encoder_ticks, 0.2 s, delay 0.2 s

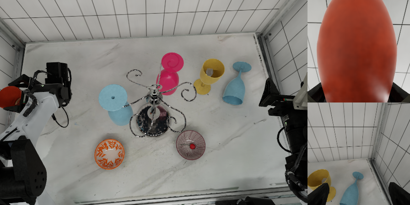R joints -10 55 45 0 1 -3, 357 -369 310, 97 -18 -19, -17 -98 5, 92. L joints 0 121 86 -34 -85 110, 423 469 179, 3 100 -7, -100 3 -1, 80. Camera 162 26 802, 32 -5 -95, -8 -100 2
1937,2675,2562,2049,2054,2016,92,2048,3419,3021,1664,1080,3297,80

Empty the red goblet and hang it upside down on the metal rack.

1937,2675,2562,2049,2054,2016,92,2048,3432,3021,1665,1079,3295,92
